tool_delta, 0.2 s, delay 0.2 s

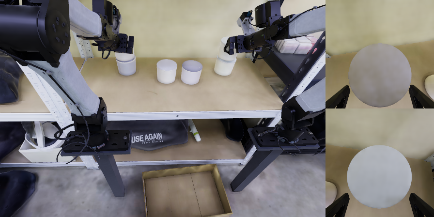R 329 348 707, -18 63 75, 97 0 23, 93. L -167 346 687, 10 60 79, 99 0 -12, 94. Camera 970, 2 72 69, 100 -3 0

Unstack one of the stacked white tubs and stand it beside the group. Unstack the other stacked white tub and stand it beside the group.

R512500531500505500501 L499501530501500500501
